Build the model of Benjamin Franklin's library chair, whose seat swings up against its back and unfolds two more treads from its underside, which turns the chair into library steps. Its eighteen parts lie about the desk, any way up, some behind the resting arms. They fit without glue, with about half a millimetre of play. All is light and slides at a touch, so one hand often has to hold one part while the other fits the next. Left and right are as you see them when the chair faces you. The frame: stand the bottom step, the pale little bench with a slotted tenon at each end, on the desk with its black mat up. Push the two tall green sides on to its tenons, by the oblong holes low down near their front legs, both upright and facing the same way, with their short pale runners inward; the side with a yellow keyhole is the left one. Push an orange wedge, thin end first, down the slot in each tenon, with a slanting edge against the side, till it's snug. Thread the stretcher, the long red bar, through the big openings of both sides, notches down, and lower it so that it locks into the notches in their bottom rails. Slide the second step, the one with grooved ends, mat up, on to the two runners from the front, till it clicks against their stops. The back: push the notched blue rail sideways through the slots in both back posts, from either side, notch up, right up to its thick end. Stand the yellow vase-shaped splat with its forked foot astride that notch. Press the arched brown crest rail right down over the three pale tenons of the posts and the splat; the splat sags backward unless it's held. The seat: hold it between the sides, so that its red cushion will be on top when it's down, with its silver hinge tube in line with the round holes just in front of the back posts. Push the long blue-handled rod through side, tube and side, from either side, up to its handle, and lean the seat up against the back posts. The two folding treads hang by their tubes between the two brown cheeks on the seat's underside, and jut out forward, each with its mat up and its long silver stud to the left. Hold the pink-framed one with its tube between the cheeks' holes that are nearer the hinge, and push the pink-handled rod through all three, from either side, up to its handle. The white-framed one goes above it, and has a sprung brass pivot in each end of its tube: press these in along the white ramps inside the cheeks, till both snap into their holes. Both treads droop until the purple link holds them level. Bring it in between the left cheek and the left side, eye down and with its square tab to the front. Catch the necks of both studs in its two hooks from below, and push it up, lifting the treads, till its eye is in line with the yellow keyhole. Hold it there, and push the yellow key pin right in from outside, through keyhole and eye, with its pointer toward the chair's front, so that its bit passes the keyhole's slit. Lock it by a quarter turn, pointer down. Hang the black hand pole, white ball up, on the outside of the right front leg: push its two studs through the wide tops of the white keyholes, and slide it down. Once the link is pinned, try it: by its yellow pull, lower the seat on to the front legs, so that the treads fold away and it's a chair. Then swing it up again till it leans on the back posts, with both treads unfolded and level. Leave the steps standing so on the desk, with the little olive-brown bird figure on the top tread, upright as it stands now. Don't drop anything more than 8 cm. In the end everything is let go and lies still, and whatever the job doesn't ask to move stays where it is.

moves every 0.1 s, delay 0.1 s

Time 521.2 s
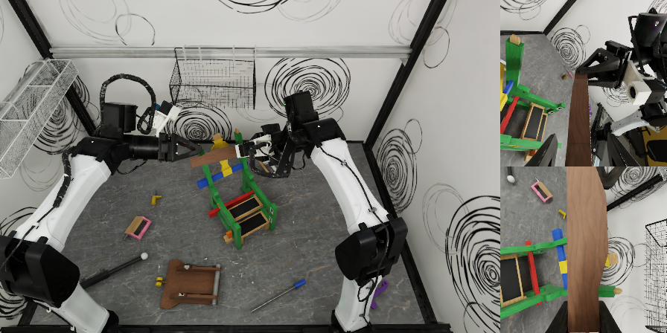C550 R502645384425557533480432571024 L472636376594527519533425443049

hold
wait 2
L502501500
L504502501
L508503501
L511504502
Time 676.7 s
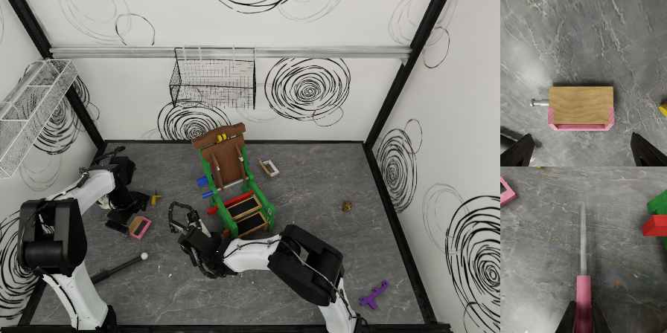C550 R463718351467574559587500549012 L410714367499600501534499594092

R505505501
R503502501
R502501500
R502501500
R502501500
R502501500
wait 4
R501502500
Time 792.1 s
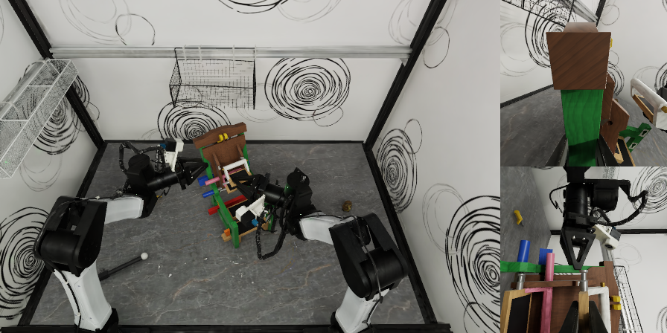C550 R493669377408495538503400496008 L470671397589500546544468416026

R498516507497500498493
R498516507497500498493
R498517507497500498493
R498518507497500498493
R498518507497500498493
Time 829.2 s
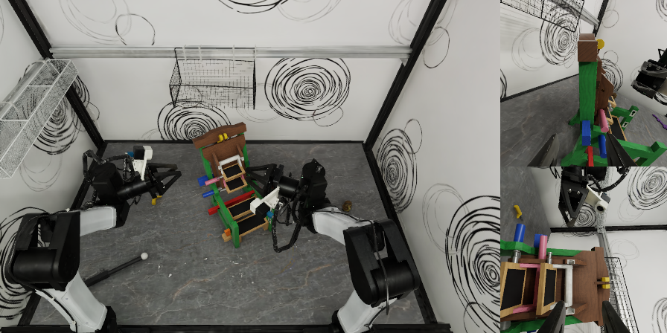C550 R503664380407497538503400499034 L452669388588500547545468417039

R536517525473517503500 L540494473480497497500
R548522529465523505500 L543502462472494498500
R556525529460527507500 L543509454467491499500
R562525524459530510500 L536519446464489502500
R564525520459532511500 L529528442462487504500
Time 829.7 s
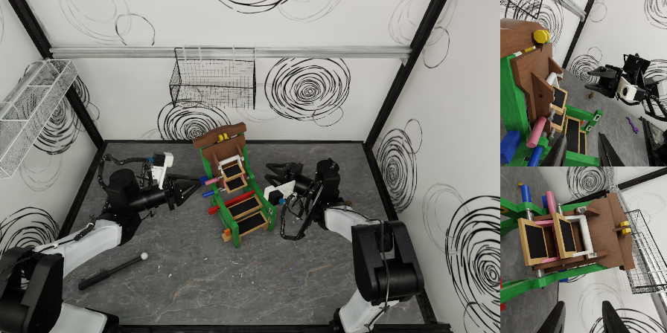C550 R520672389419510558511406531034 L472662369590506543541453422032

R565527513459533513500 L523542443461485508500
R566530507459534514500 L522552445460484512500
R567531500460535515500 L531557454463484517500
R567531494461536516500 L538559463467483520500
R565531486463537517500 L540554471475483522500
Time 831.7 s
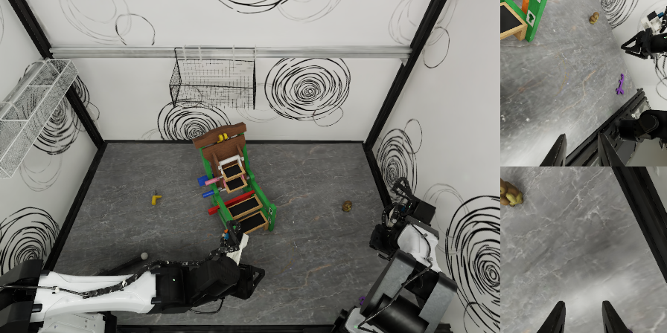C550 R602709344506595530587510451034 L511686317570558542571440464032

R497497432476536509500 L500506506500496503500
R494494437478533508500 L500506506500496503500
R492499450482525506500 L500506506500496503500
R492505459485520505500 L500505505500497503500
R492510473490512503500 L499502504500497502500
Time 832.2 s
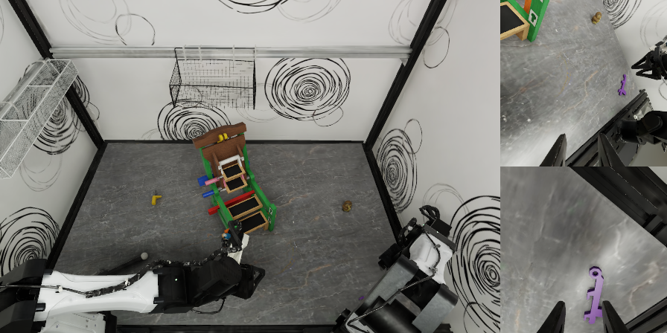C550 R604710324502600505558503419034 L511687318568559543573441465032

R493514482493506502500 L499500502
R495509489495503501500
R498504493496501500500
R500500495497501499500
R499499495497500500500
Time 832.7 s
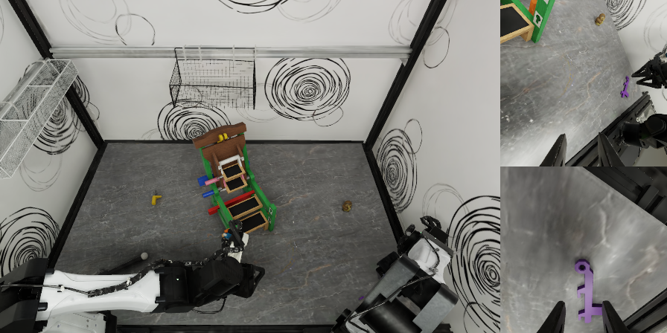C550 R602714320500600500552500414034 L511687318567560544574442466032

R498499494497500500500
R498499494496500500500
R498499494496500500500
R498499494496500500500
R497499494497500501500
R497499494497500501500
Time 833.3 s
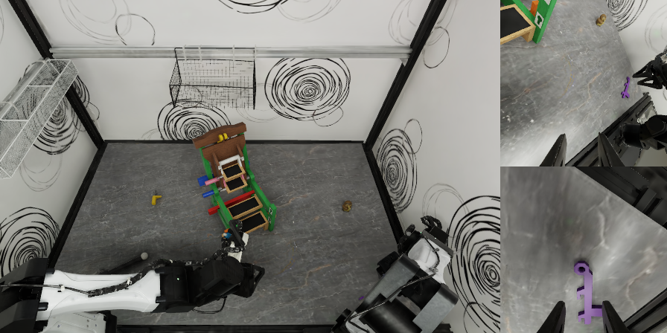C550 R603714320500600500551500414034 L511687319566560544575442467032

R497499495497500501500
R498499495
R498499495
R498499496
R498499496
R498499496
R498499496
R498499496
R498499496
R498499496
R498499497
R499499498
R499499499
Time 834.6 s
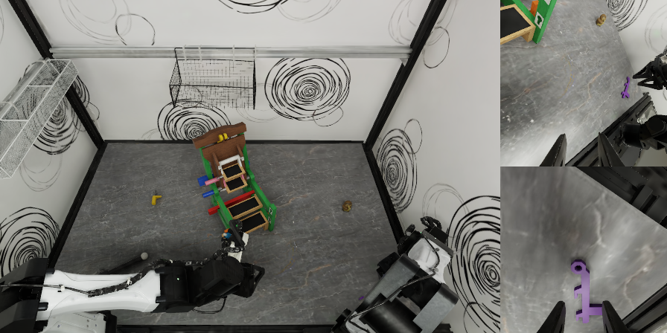C550 R602714319500600498551498414034 L511687319566560544575442467032

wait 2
R499503499
R499507499
R499512498
R499515498
R501514500
R503511502
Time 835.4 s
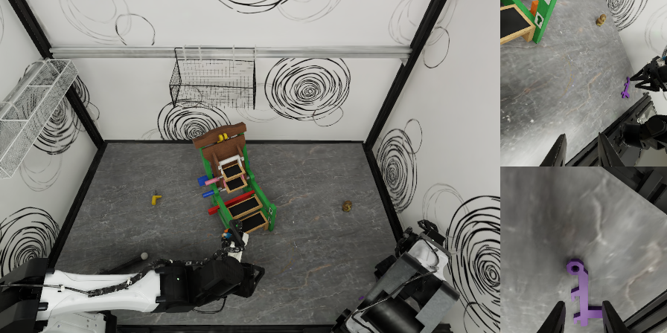C550 R601718318498600496551498414034 L511687319566560544575442467032

R504510502
R503510502
R502509501
R502509501
R502508501
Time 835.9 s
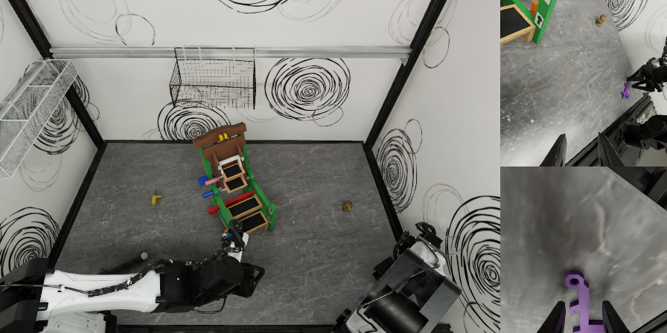C550 R601721318499600497551498414034 L511687319566560544575442467032

R502506501
R502504501
R502502501
R501502500
R500502499
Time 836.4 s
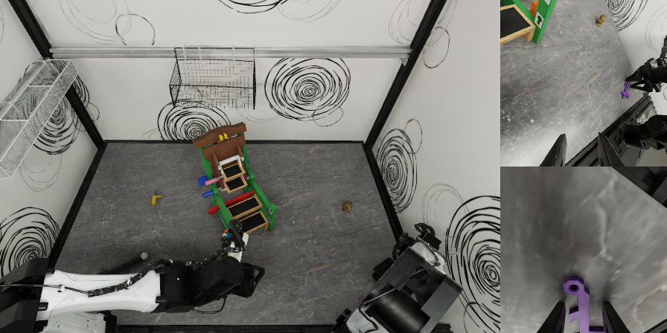C550 R602723318499600497551498414034 L511687319566560544575442467032

R500502499
R500502499
hold
hold
hold
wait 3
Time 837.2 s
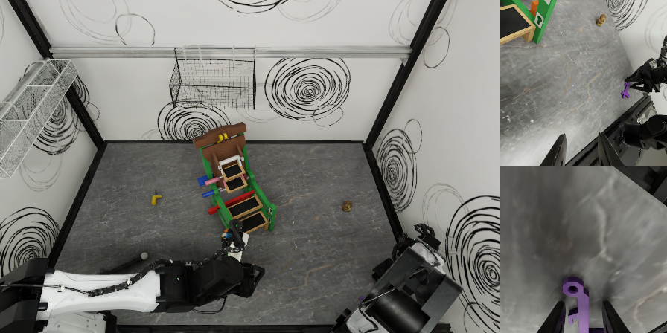C550 R602723318499600497551498414034 L511687319566560544575442467032

hold
hold
R500500500500500500466
R500500500500500500466
R500500500500500500486
R500500500500500500492
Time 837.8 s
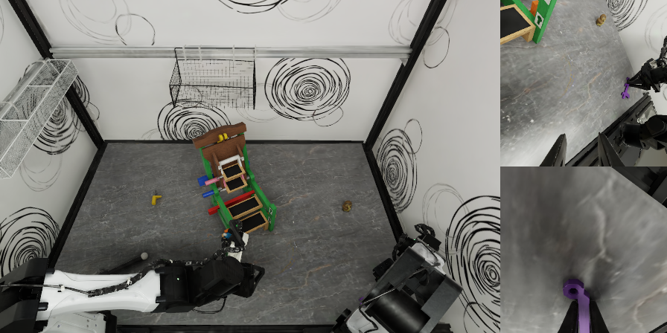C550 R602723318499600497551498414009 L511687319566560544575442467032

R500500500500500500492
R500500500500500500492
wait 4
R499489500 L506506505
R499479500 L513511509
R492475516506497501492 L520517513
R485473531512495502492 L524519517
R469481546519493506492 L524515518502501497500
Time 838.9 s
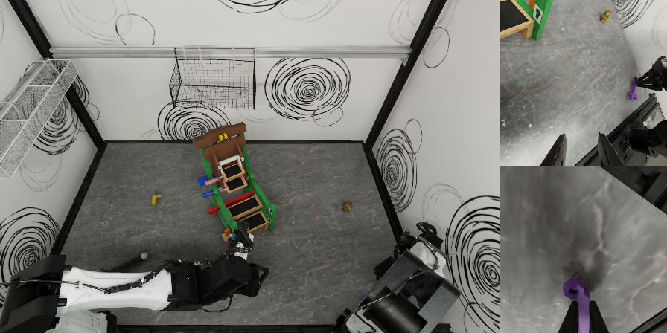C550 R602720319500600498552499414009 L514693321564562544576444468032

R456487556523491510492 L524511516502502496500
R448489558526491514492 L520505512502502496500
R443489556526491516492 L517501510501502496500
R437485552526490519492 L511497507501502496500
R433481550526488521492 L506497505501502497500
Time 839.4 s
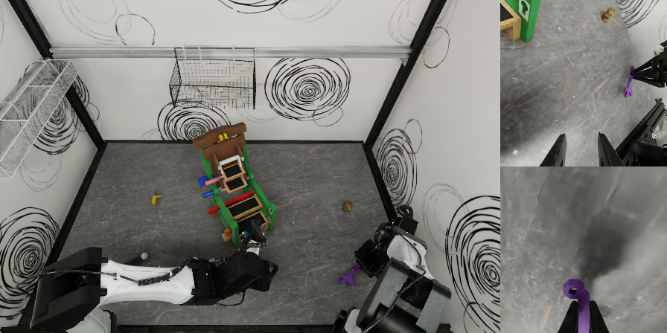C550 R585717335487597520562523425009 L521699325565561545576444467032

R427477543526487524492 L503497503
R422473537524485526492 L502499502
R423470527522484527492 L502499502
R426467521519483527492 L501500502
R434468513516484526492
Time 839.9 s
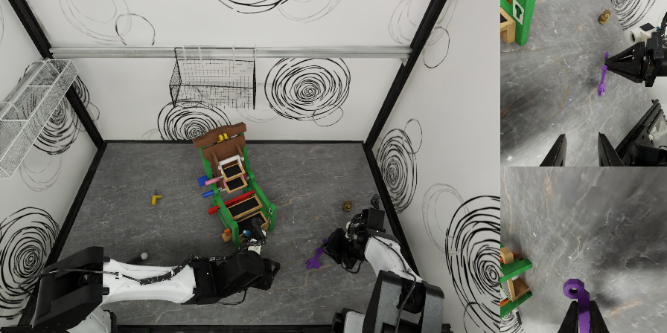C550 R558712346458583535565555447009 L522698326566560545575443466032

R439468507514485524492 L501500502
R449471502511486522492
R456472499510487519492
R466475500508490516492
R471478498507491513492
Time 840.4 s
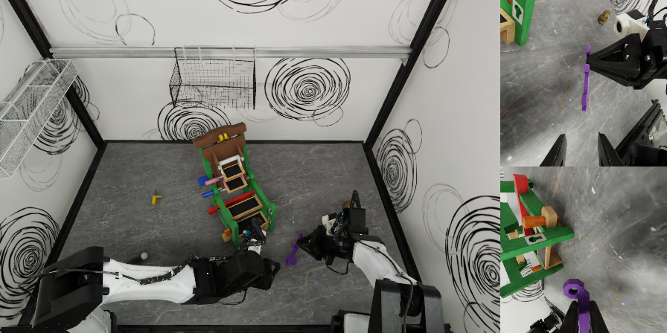C550 R540706346435568534557573464009 L522698326566560545575443466032

R480481500506494510492
R486484501506495508492
R490486502505497506492
R491488502504497505492
R491488502504497505492
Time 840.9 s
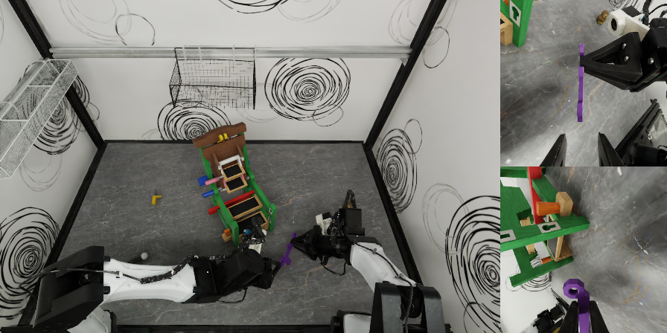C550 R536703345429563533554578468009 L522698326567559544574442465032

R491488501504497505492
R491488501505497504492
R492489501505497504492
R492489501505496504492
R492489502504497504492
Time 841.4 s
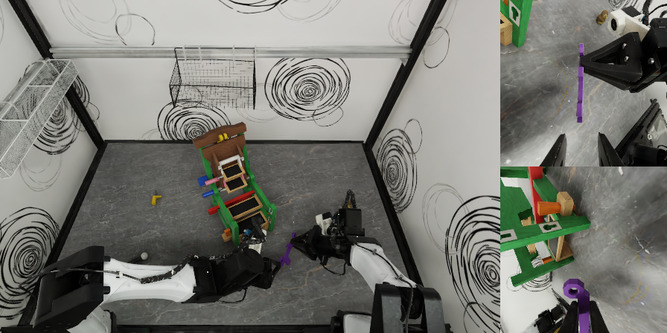C550 R536703345429562533554578468009 L522698326567559544574442465032

R492489502504497504492
R492489502504497504492
R492489502504496504492
R492489502504496504492
R494490502504497504492
R494491502504497503492
R495491503504498503492
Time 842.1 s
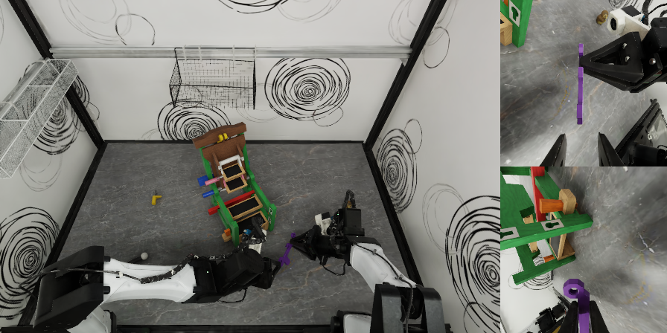C550 R535703345428561533553579468009 L522698326567559544574442465032

R495491502504498502492
R495492502504498502492
R495492502503498502492
R495492502503498502492
R495492502503498502492
R496492502503498502492
R496492502503498502492
R496492502503498502492
R496493502503498502492
R496492502503498502492
R496493502503498502492
R496493502503498502492
R496493502503498502492
R496493502503498502492
R497493502503498502492
R497494502503499502492
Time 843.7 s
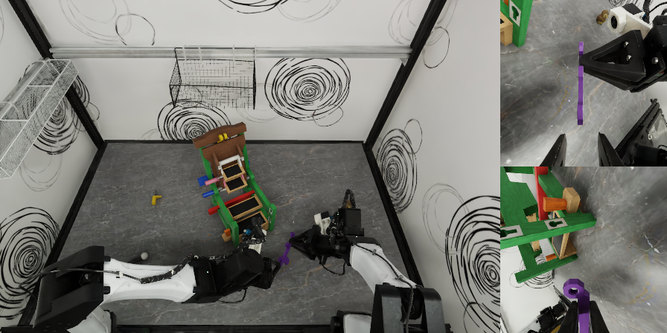C550 R535702345427560533552580470009 L522698326567559544574442465032

R498495502
R499495502
R499497501
R499498501
R499498501
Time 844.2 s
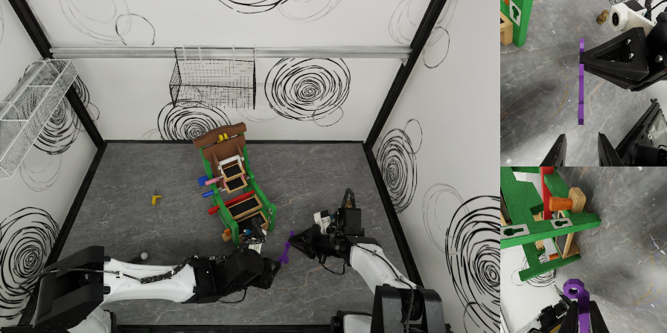C550 R534701346426559533551581472009 L522698326567560544574442465032

R499498501
R499498501
L501501501
L503503502
L505505504
L508505506
L510502507500501498500
L513498508501502497500
L516494507501502496500
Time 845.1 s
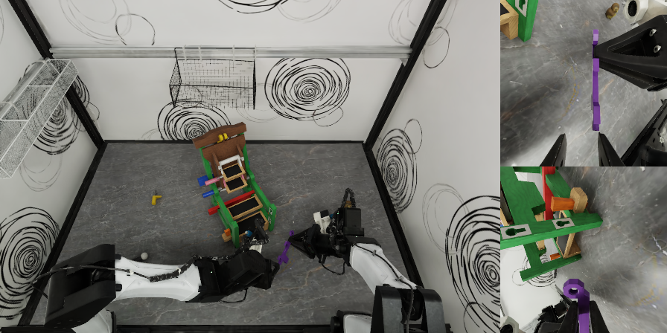C550 R534701346426558533551581472009 L522704328564563544577445467032

L518492506501503496500
R499500498 L518491505501502496500
R499500497 L517490506502502495500
R499500496 L517488508502501495500
R499501496 L515487508503501494500
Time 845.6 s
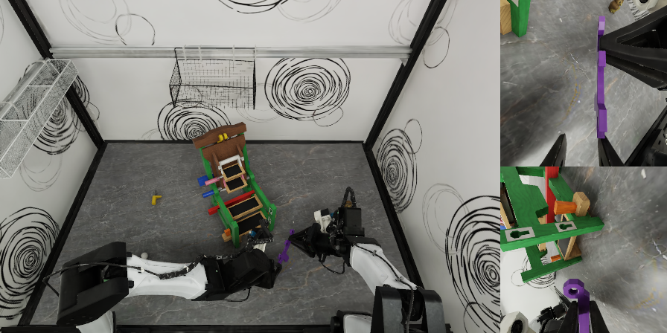C550 R534700347426558535552581473009 L524707328564564542577445467032

R499501496 L515486508503501494500
R499502497 L514485509503500494500
R500502497 L513484509503500494500
R500502497 L513483508503500494500
R500502497 L512482508503500494500
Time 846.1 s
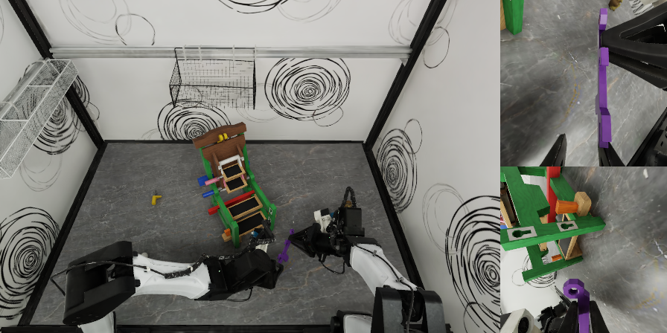C550 R534700347426558535551582474009 L525708329564564542577445466032

R500502497 L512482508503500495500
R500502497 L512482508503500494500
R500502496 L512482508503500494500
R500503496 L511482508503500495500
R500503497 L511482508503500495500
R500503497 L511482508503500495500
R500503497 L511482508503499495500
R500503497 L511482508503499495500
R500503497 L511482508503499494500
R500503497 L511482508503499494500
R500503497 L511482508503499494500
R500503497 L511482508503499494500
R499502497 L511482508503499494500
R499502497 L511482508503499495500
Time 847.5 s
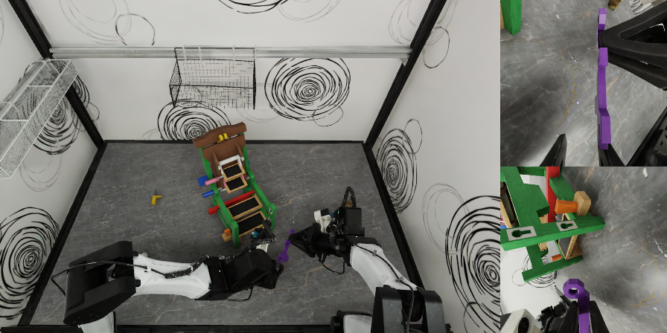C550 R534700347426558535551582473009 L525708329565564541576445466032

R499502497 L510482508503499495500
R499502497 L509483507503499494500
R499502498 L506488505502500496500
R500501502 L499500498
R501501504503500498492 L497504495
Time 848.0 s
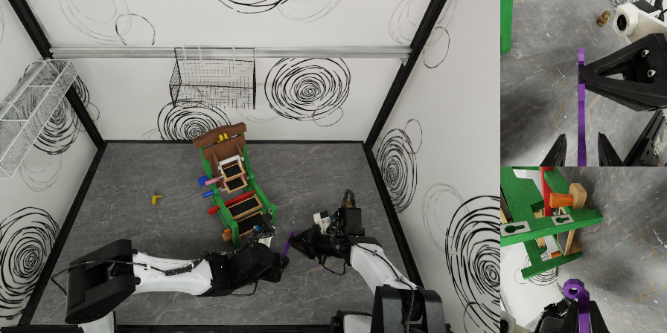C550 R534700345425558532550581470009 L529703332568558544573441466032

R501501505503500498492 L497504495
R501500505503500498492 L497504495
R501500505504500498492 L497504495
R501499506504500497492 L497504494
R501499506505500497492 L497504494499502502500
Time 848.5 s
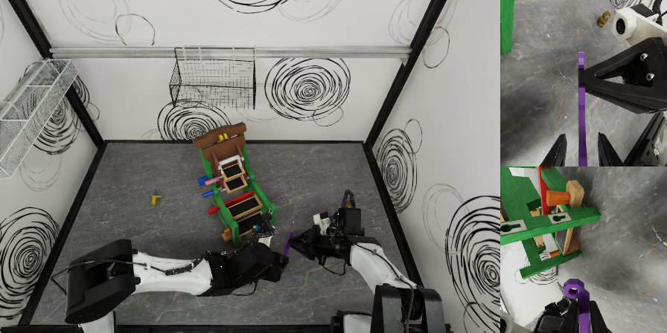C550 R534701344425558531550581469009 L529703332568558545573441466032

R502499506505500497492 L497505494
R502499507505500497492 L497504494
R502499507505500497492 L497504494
R502498507505500497492 L497504494
R502498507505500497492 L497505494
R502498508505500497492 L497505494
R502498508505501497492 L497504494
R502498509506501498492 L497505494
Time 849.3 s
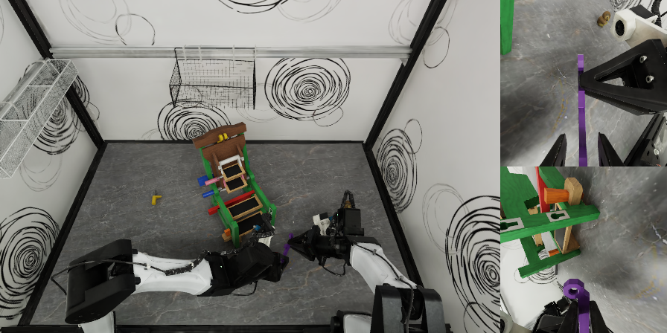C550 R534701344425558530550581468009 L529703332568558544573441466032

R502498509506501498492 L497504494
R502498508506501498492 L497504494
R502498508506501497492 L497504494
R502498508506501498492 L497504494
R502498508506501498492 L497504494
R502498508506501498492 L497504494
R502498508506501497492 L497504495
R502498508506501497492 L497504495
R502498507505501498492 L497503496
R502499507504501498492 L498502497
R502499507504501498492 L498502497
R502499507504501498492 L498501498
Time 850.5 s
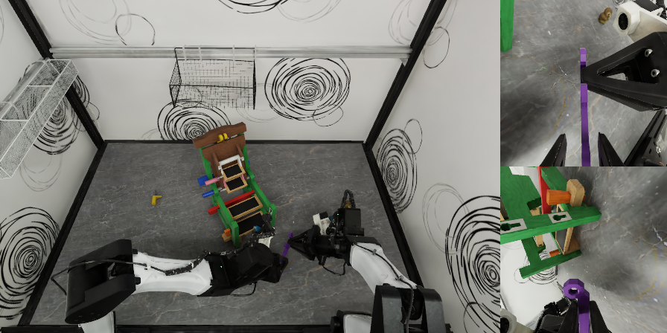C550 R534701344425558531550581469009 L528704332567560544574442465032

R502499507504501498492 L499500498
R502499506504501498492
R502499506504501498492
R502499506504501498492
R502500505503501498492
R502500504503501498492 L499499499500500500468
